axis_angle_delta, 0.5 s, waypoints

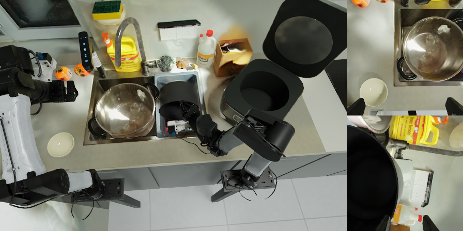R 308 -68 134, 90 41 -15, 8 18 98, 39. L 274 354 325, 48 0 -88, 0 -100 0, 95. Camera -133 -12 893, 46 -1 -89, -7 -100 -2

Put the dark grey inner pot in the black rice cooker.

right position: -1.6 1.0 -1.2; rotation: -0.78 -0.55 0.28 6.5; gripper: 4.0
